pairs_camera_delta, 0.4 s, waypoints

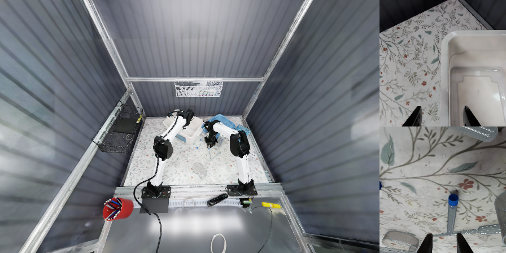R 170 180 939, -9 81 58, 99 2 13, 25. L -137 -4 885, -61 14 78, 53 -66 53, 43. Camera 902, 0 -63 -77

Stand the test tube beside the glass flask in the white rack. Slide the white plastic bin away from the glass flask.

R: position x=+3 y=+5 z=-6 rotation rx=-2.6 ry=+0.5 rz=-0.4 grip=-1 | L: position x=-1 y=+1 z=+0 rotation rx=-0.1 ry=+0.1 rz=-0.5 grip=-1
